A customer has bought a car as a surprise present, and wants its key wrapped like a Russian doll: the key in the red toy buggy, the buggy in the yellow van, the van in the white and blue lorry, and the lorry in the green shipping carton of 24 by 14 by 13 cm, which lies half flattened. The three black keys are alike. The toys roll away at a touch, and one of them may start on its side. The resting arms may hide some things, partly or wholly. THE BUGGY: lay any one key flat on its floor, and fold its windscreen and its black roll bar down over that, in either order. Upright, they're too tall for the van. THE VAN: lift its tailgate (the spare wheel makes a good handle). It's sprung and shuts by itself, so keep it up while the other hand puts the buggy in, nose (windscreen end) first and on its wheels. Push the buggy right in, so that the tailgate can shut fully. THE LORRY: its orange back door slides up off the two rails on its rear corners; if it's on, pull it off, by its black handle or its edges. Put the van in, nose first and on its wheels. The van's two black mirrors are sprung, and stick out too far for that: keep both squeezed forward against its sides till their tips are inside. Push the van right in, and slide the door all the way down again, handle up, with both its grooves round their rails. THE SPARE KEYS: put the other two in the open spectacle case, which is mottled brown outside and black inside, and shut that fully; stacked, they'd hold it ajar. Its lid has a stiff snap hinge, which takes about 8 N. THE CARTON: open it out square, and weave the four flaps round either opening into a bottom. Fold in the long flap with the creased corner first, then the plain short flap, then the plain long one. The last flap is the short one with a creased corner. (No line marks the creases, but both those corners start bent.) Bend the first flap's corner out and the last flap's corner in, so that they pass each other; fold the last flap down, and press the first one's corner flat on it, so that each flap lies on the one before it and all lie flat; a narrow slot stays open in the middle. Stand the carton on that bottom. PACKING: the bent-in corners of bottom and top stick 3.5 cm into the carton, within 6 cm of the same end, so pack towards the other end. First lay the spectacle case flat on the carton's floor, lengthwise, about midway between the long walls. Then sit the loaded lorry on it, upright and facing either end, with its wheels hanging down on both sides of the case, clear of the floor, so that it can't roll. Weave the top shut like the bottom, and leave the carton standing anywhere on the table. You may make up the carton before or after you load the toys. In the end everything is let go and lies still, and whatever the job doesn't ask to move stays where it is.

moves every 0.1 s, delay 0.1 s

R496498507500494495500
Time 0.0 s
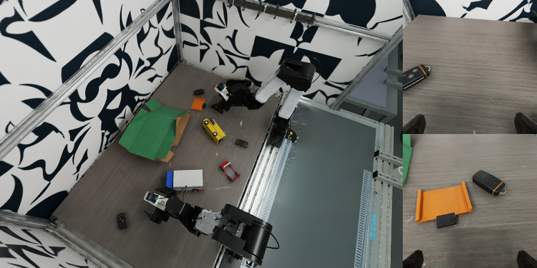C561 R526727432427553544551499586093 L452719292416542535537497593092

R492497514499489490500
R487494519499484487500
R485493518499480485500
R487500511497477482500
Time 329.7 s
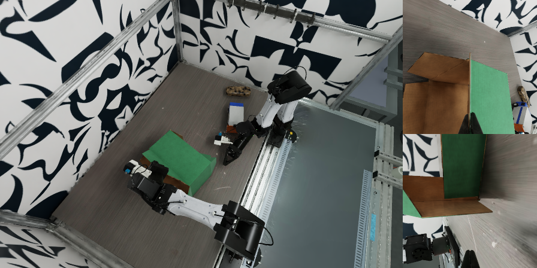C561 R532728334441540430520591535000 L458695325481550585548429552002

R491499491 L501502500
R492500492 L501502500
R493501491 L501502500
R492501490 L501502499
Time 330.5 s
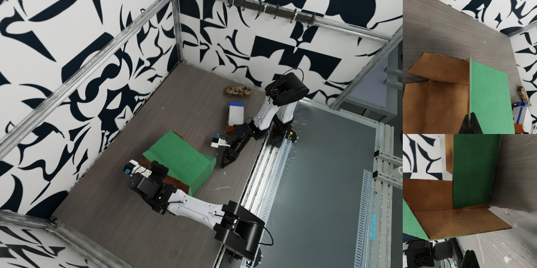C561 R528727331440539430519592534000 L458695325481550585548429552002

R498502496 L501502500
R498502496 L501502500
R498502496 L501502500
R498502496 L501502500
R498502496 L501502499
R499502496 L501502500
R499500497 L501502500
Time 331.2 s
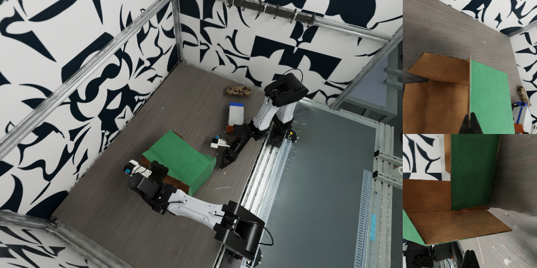C561 R528727330441539430520592535000 L458695325481550585548429552002

R499499498 L501502500
R498498499 L501502500
R499498500 L501502500
R499498499 L501502500
R499498499
R499498500 L501502499
R499498500 L500502499
R499498499 L501502500
R499498499
R499498499
R499498500
R499498500
L501502499
hold
L501502499
R498499503 L501502499
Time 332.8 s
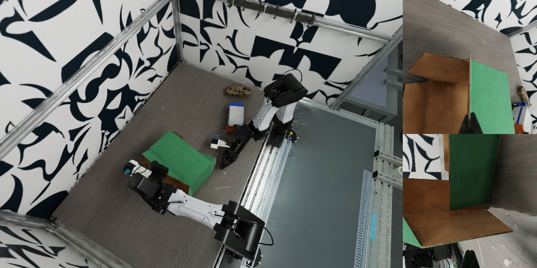C561 R528727330441539430519592535000 L458695325481550585548429552003

R497499507 L501502499
R497500509
R498500510 L501502500
R492500511 L501502499
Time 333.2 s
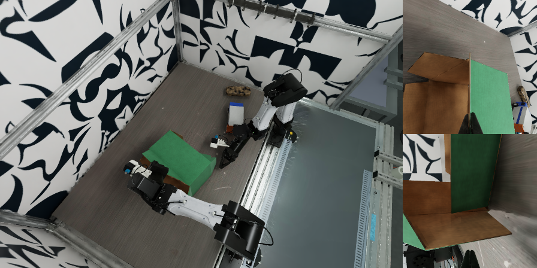C561 R527727331440538430519592534000 L458695325481550585548429552003

R486501512
R479502512 L501502499
R479505512 L501502500
R480507508502497498500
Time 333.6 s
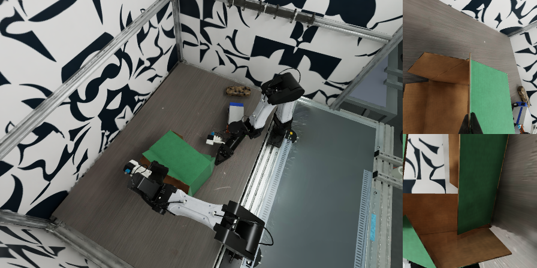C561 R521726335439537430518593533000 L458695325481550585548429552002

R479506507502498499500 L501502499
R475505503
R471503502503502501500
R472502499503503501500
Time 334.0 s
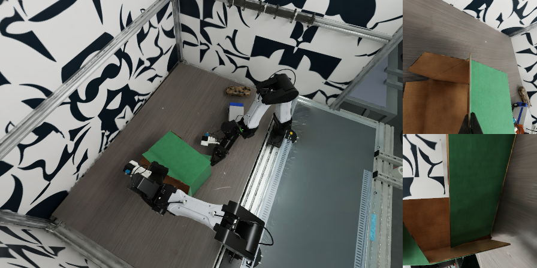C561 R516727334443537427519593533000 L458695324481550584547429553003

R475501496503502501500
R482501498502502501500
R488501501502502501500
R492500503502502501500
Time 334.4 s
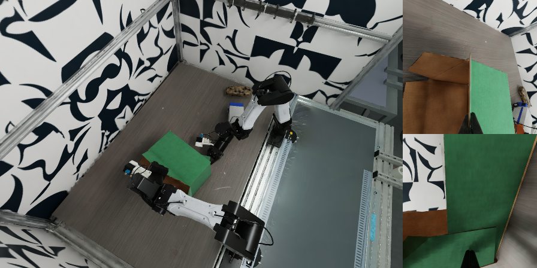C561 R510728333443538427519592533000 L458695324481550584547429553003

R492500503502502501500
R501495514502503501500
R510490525502504501500
R513489526502503501500
